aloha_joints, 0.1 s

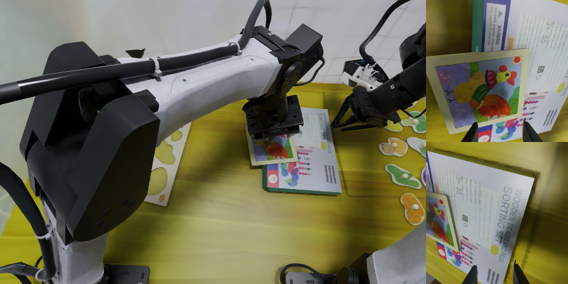R joints -18 115 86 -73 -22 -27, 331 -270 77, -6 43 -90, 11 -90 -43, 31. L joints -45 123 99 -54 13 -51, 301 -124 79, 0 -31 -95, 9 -95 31, 40. Camera 52 0 549, 44 3 -90, 4 -100 -1
[-0.779, 2.139, 1.729, -0.939, 0.235, -0.897, 0.43, -0.312, 2.007, 1.495, -1.272, -0.391, -0.476, 0.34]

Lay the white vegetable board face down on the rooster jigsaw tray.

[-0.774, 2.134, 1.731, -0.953, 0.231, -0.894, 0.44, -0.306, 2.002, 1.495, -1.277, -0.390, -0.467, 0.34]
